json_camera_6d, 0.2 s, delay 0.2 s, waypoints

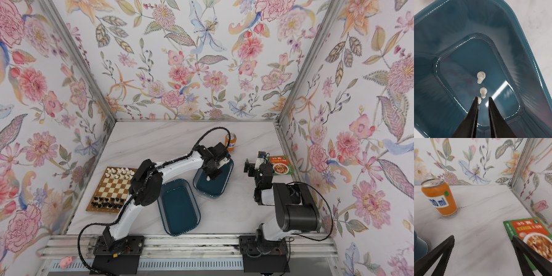R 261 123 925, 9 -51 86, 100 5 -8, 95. L 39 188 917, 21 48 85, 61 62 -50, 18. Camera 882, 1 -63 -77
{"right": {"position": [0.261, 0.123, 0.925], "rotation": [0.004, -0.859, -0.512, 0.995, 0.052, -0.079], "gripper": 0.095}, "left": {"position": [0.039, 0.188, 0.917], "rotation": [0.767, -0.620, 0.164, 0.607, 0.618, -0.500], "gripper": 0.018}}

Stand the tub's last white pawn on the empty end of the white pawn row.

{"right": {"position": [0.261, 0.122, 0.925], "rotation": [0.006, -0.858, -0.513, 0.995, 0.054, -0.078], "gripper": 0.095}, "left": {"position": [0.037, 0.198, 0.926], "rotation": [0.772, -0.607, 0.187, 0.607, 0.619, -0.499], "gripper": 0.017}}
